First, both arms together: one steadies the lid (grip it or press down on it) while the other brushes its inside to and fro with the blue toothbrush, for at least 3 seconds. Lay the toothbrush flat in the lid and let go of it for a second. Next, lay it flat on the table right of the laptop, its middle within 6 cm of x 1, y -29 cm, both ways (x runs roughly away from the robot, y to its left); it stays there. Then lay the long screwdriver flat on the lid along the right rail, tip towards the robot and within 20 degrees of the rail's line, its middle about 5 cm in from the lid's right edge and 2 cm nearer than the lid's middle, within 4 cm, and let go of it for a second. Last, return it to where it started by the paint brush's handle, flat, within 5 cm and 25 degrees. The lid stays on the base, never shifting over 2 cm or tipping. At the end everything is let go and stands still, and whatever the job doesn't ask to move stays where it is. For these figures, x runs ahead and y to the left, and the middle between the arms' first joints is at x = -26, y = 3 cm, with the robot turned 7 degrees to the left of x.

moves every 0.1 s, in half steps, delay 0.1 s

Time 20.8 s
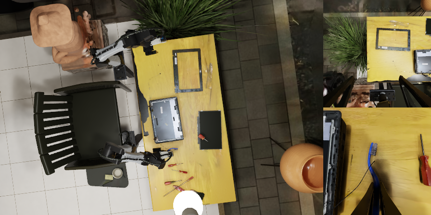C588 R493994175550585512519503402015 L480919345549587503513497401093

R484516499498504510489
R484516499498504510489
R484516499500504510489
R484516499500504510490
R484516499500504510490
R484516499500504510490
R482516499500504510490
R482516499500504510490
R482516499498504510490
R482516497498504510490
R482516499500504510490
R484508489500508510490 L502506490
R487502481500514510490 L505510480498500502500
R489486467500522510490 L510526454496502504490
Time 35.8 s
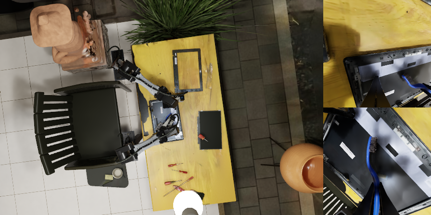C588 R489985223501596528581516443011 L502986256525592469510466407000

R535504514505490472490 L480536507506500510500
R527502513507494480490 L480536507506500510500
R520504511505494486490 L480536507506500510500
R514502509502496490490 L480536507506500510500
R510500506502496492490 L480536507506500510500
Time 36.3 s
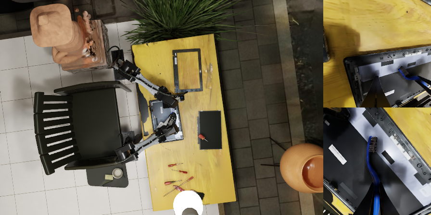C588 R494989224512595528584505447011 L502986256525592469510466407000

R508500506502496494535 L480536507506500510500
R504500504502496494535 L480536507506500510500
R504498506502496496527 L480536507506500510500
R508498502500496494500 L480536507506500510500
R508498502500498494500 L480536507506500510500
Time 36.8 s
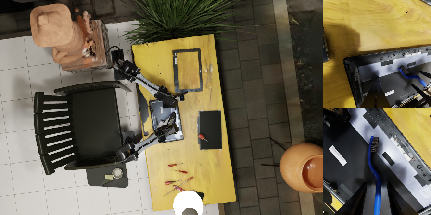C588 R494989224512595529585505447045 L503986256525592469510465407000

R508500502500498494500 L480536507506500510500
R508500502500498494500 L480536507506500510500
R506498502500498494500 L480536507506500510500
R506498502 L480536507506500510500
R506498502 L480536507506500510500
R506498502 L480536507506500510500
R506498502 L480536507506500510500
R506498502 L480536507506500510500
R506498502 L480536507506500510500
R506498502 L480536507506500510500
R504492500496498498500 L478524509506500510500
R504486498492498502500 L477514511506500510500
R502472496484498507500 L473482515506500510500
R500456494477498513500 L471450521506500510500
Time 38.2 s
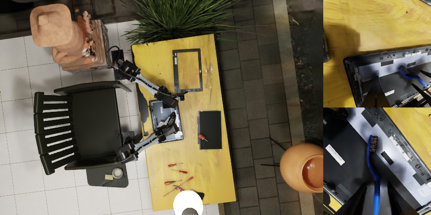C588 R494989224513595527585503447045 L503986256525592469510465407000

R496454496475498515500 L464406538508504506514
R490462492473500519500 L466362550508508498507
R481488485471502521500 L466348581513520485515
R479504481471504523500 L463360612519530477509
R481516483477504519500 L455400640531538471522
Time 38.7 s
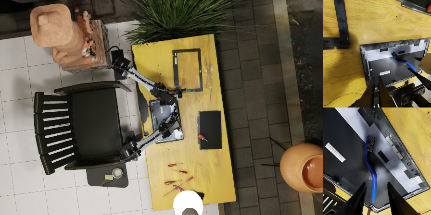C588 R495984222505599509586501448045 L498968263526592470505468405013

R488520489481504513500 L451434654539542472515
R494516496490504508500 L453458640539542474519
R500512504 L462462624537542476511
R502506506 L471468599531538477512
R504508508 L474472579527534481507
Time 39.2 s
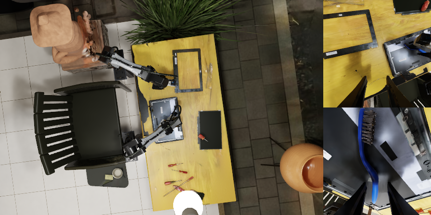C588 R493989220497600498585502448045 L491954286537590478484483403042

R502508508 L479482557521526487506
R500508506 L484488539516520491500
R500508506 L489494524512514497500
R500508506 L489498516508508498500
R500508506 L491498512506504498500
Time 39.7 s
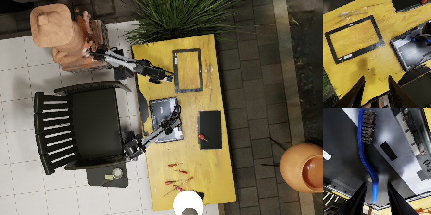C588 R493989220497600498585501447045 L489950296543589481468495405050

R500508506 L492498510
R500508506 L492498510
R500508506 L494496508
R500508506 L494496508
R500508504 L494496508
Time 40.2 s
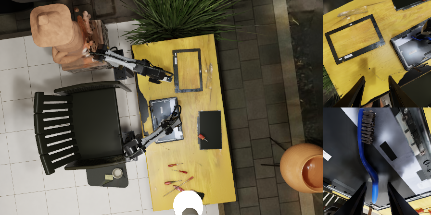C588 R493989220497600498585501447045 L488950297542589482467496406050

R500508504 L494496508
R500508504 L494496508
R500508504 L494496508
R500508504 L496496506
R500508504 L498498504
R500508504
R500508504
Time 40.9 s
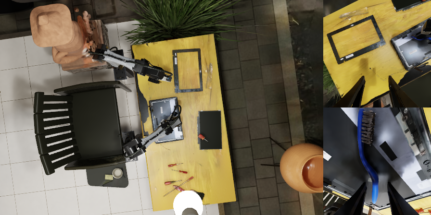C588 R493989220497600498585501447045 L488950297543588482467497406050

R500508504
R500508504502500500460
R500508504502500502460
R494506506504500504474
R490506506504500506489
R488506505504500506489
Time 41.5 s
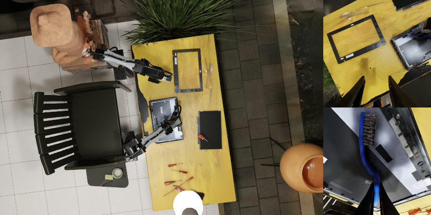C588 R495989220500600498585498447011 L488950297543589483467498406050

R488506503504500508489
R486506503504500508490
R486506503504500508490
R488506503504500508490
R488506503504500508490
R488506503504500508490
R488506505504500508490
R488506505504500506490
R488506505504500506490
R488496503504500508490
R486484503504500508490
R488450503504500506490
R490416506504500506490
R491376482506516504490
R488352455506532502490
R472376413506556502490
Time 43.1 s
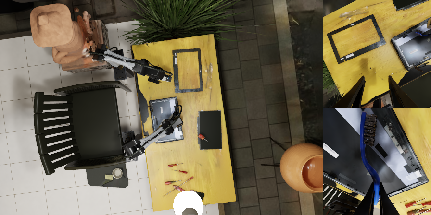C588 R495980219499600497583499445011 L488950297543589483467498406050

R461414384504572506490
R454456370504582508490
R454478372504584510490
R458484376504584506490
R465482382504584502490
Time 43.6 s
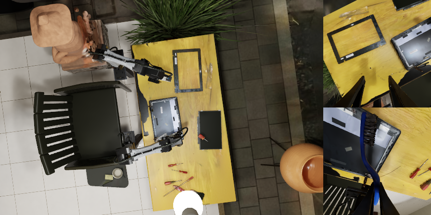C588 R492969195497600498548500412011 L488950297543589483467498406050

R469494388504582500490
R471506393504578498490
R478540423504558498490
R490564449504540494490
R505578482502520490490
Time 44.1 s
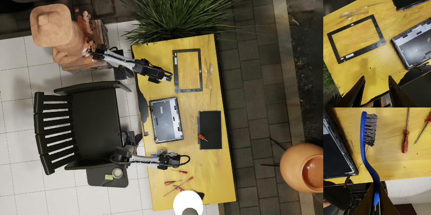C588 R486974172492600500499500400011 L488950297543589483467498406050

R516582495503510488490
R524570499503506486490
R528556497503504486490
R530534497501504486490
R526522499503504488490
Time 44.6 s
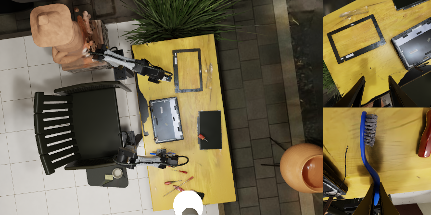C588 R484990171491600501494500400011 L488950297543589483467498406050

R520512501502504490490
R514510503502502492490
R510504502504502494490
R508498502504502494490
R508494504504502496531
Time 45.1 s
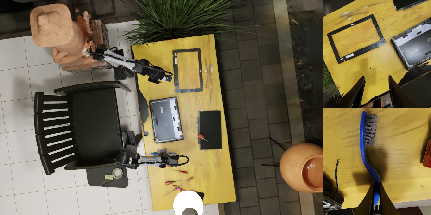C588 R486995171495600500494499400011 L488950297543589483467498406050

R506494504504502496531
R504494504504502496524
R504494504
R504494504
R502494504
R502492504
R502494504
R502494506
R502494506
R502494504
R502492504
R502494506
R502494506
R502494504
R502494504
R502492506
R502494506
R502494504
R502494504
R502494506
R502494506
R502494504
R502494504
R502494506
R502494506
R502494506
R502494504
R502494506
R502494504
R502494504
R504482504
R504470504
R504434504
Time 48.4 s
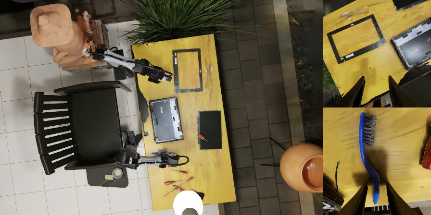C588 R486995171495600500494500400041 L488950297543589483467498406050

R508398502
R535368480502490494500
R550358460504480498500
R571398431504462502500
R584442416506446508500
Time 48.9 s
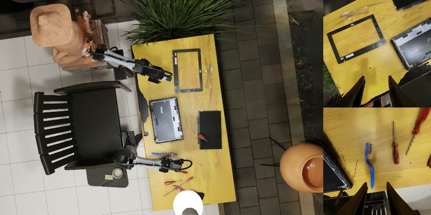C588 R493978167501600499495499400041 L488950297543589483467498406050

R592480408505436512500
R603486403506430508500
R609480403506428502506
R607478403504428500506
R590492418506436502500
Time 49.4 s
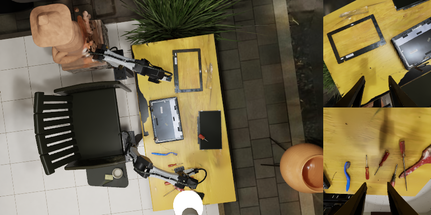C588 R519972143499600499529499404045 L488950297543589483467498406050

R573508433506444504500
R544524456508458508500
R527532471508470508500
R509526486508482508500
R502516494508488504500
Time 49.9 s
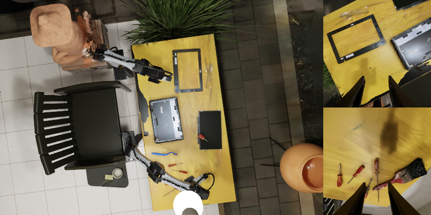C588 R535978129499600498552499415047 L488950297543589483467498406050

R498502500506492502500
R496492502506494500500
R498490502
R496490502
R496494504
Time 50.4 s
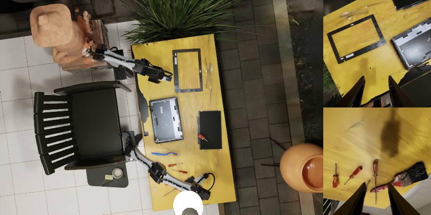C588 R536980128497600499555500416047 L488950297543589483467498406050

R496494504
R496494504
R496494504
R496494504
R496494504
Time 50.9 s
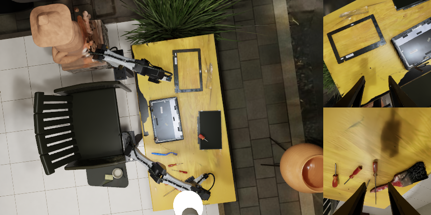C588 R536980128497600499555500416047 L488950297543589483467498406050

R496494506
R496494504
R496494504
R496494506
R496494506
R496494506
R496494504
R496494504
R496494504
R498496504
R498496504
R498496504
R498496504
R498496504
R498496502
R498496500
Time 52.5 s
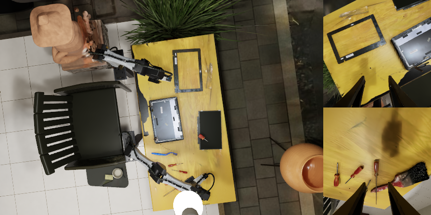C588 R535979128497600500556502417047 L488950297543589483467498406050

hold
hold
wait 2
R500512500
R498522500
R494546500498500500489
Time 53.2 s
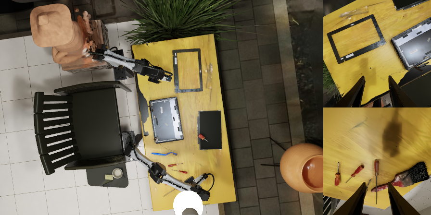C588 R535979128497600501556503417047 L488950297543589483467498406050

R492560500498500498489
R500550494494500492493
R515524487491500486500
R519516485491500486500
R514518491494500490500
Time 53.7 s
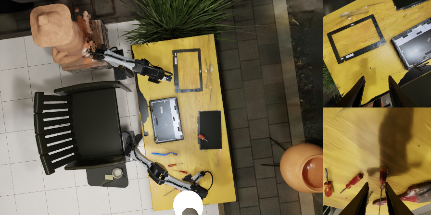C588 R531991130493600504556507417036 L488950297543589483467498406050

R510514492494500492500
R510512494494500492500
R506510494496500494500
R504514496
R504514498
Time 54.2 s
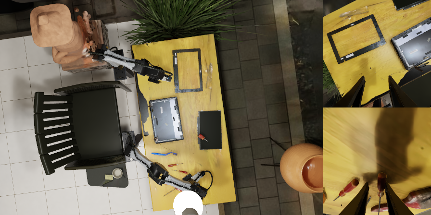C588 R532995129495600502556505417036 L488950297543589483467498406050

R502512498
R502512498
R502512498
R502512498
R502512498
R502512498
R502514498
R502512498498500498464
R502514498498500498464
